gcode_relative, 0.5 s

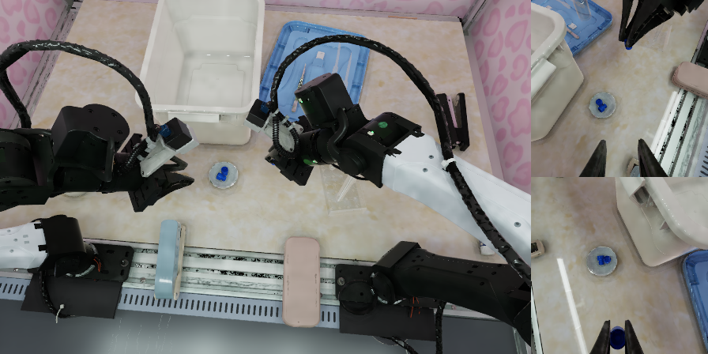R 198 -63 143, 24 60 -76, 94 -35 2, 14. L 128 84 185, 35 -61 -71, -87 -50 -1, 30. Camera -99 -71 704, 41 3 -91, 8 -100 0

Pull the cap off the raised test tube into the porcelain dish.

T1 G91 G1 X-25.5 Y52.2 Z-41.8 A4.7 B0.1 C-2.8 S0.0
T2 G91 G1 X0.2 Y-0.4 Z1.1 A-0.2 B0.0 C0.0 S29.7
